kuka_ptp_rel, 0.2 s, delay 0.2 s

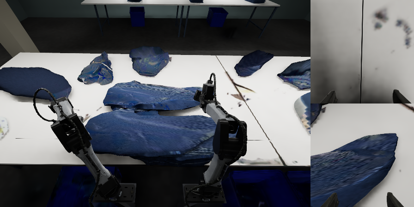R joints -4 106 78 -4 8 14, 541 -289 201, 84 -19 -51, -30 -95 -13, 62. L joints 40 124 107 -73 -5 -53, 314 511 93, -6 7 -100, 100 5 -5, 70. Camera -118 34 850, 66 -1 -75, 1 -100 1

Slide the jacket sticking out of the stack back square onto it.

R: GRIP(61.6)
L: PTP_REL {A1 -1.92, A2 -2.90, A3 -4.06, A4 1.45, A5 -0.44, A6 -2.23}
L: GRIP(67.8)
